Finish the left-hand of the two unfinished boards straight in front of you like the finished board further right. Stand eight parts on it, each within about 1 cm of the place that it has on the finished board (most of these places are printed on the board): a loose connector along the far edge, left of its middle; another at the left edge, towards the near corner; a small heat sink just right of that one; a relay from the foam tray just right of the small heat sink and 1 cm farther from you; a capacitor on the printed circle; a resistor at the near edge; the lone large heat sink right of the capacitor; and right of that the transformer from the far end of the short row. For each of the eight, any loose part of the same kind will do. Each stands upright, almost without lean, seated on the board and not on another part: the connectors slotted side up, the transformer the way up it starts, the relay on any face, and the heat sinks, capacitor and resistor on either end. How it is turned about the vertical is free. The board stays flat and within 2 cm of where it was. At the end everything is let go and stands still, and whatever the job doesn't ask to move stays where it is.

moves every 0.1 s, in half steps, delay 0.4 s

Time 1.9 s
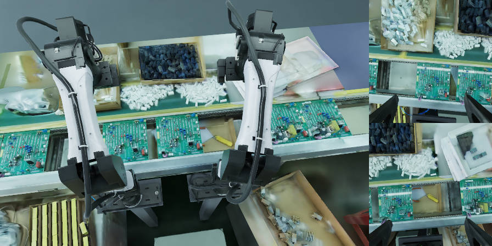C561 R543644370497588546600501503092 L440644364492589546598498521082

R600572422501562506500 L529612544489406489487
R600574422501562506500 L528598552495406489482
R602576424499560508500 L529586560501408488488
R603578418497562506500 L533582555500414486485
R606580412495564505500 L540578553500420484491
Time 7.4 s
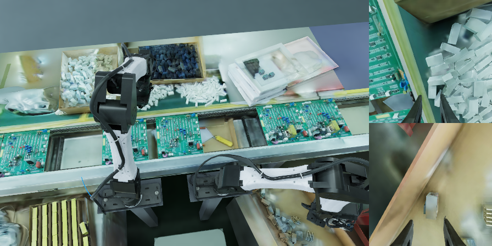C561 R645768287536593504452522415036 L457708387481598504513499599021

R500518500 L500506498
R500512500 L500504498
R500510500
R502508500
R500506498
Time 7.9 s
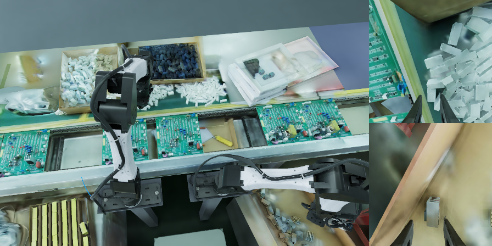C561 R646770287536593503450522416036 L457710387481598504513499599021

R498504500
hold
hold
L500506500498502502500
L500510500
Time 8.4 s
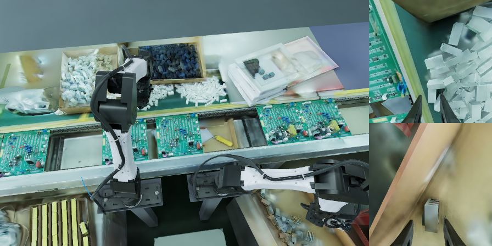C561 R646772287536593503449522416036 L457710387481598504513499599021

L500514500
L500516500
L500514500
L500512498
L500508500
L500504500
hold
